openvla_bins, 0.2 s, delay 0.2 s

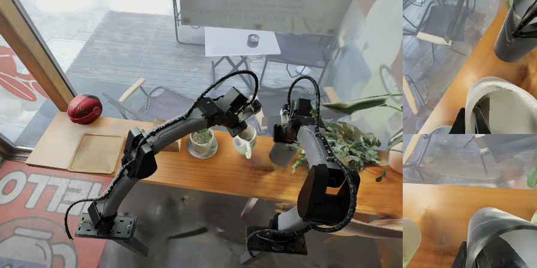R 314 12 913, -1 14 99, 100 8 0, 11. L 159 -32 889, 55 16 82, 42 80 -44, 12. Camera 888, 1 -57 -82

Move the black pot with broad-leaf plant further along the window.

128 128 128 128 128 128 0 130 130 136 127 129 130 0
